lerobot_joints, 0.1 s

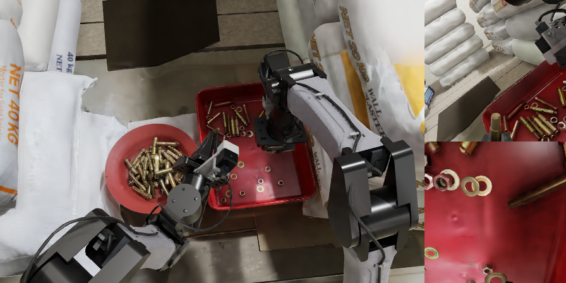R joints 10 122 99 -68 -2 10, 397 -181 158, -4 5 -100, 0 -100 -5, 15. L joints -45 119 44 74 -24 30, 401 -44 232, 93 -37 -1, -32 -80 -51, 9. Camera 52 -21 934, 44 -3 -90, -10 -99 -2
{"right_j1.pos": 9.9, "right_j2.pos": 122.3, "right_j3.pos": 99.1, "right_j4.pos": -67.8, "right_j5.pos": -2.2, "right_j6.pos": 9.7, "right_grip.pos": 16, "left_j1.pos": -44.9, "left_j2.pos": 119.1, "left_j3.pos": 44.4, "left_j4.pos": 74.4, "left_j5.pos": -23.6, "left_j6.pos": 29.6, "left_grip.pos": 10}

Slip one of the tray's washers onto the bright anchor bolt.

{"right_j1.pos": 10.2, "right_j2.pos": 117.9, "right_j3.pos": 105.3, "right_j4.pos": -73.8, "right_j5.pos": -10.1, "right_j6.pos": -2.0, "right_grip.pos": 11, "left_j1.pos": -44.9, "left_j2.pos": 119.1, "left_j3.pos": 44.4, "left_j4.pos": 74.4, "left_j5.pos": -23.6, "left_j6.pos": 29.6, "left_grip.pos": 0}
